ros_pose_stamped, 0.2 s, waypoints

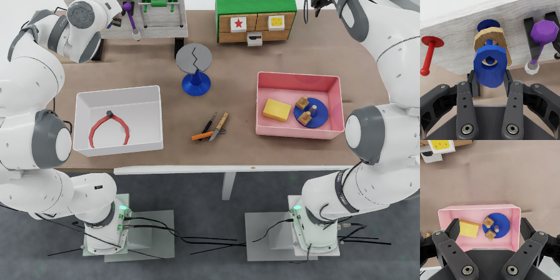R 547 -395 356, 6 -2 -100, -11 -99 2, 87. L 650 381 246, 67 14 -73, -8 -96 -25, 43. Camera -192 -12 1110, 38 1 -92, 0 -100 -1
right_pose: {position: {x: 0.5467, y: -0.3954, z: 0.3556}, orientation: {x: 0.998, y: -0.054, z: 0.029, w: 0.010}}
right_gripper: {position: 0.0875}
left_pose: {position: {x: 0.6497, y: 0.3808, z: 0.2457}, orientation: {x: -0.927, y: 0.083, z: -0.351, w: 0.105}}
left_gripper: {position: 0.0434}

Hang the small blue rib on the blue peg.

right_gripper: {position: 0.0876}
left_pose: {position: {x: 0.6666, y: 0.3808, z: 0.2360}, orientation: {x: -0.928, y: 0.081, z: -0.351, w: 0.100}}
left_gripper: {position: 0.0028}
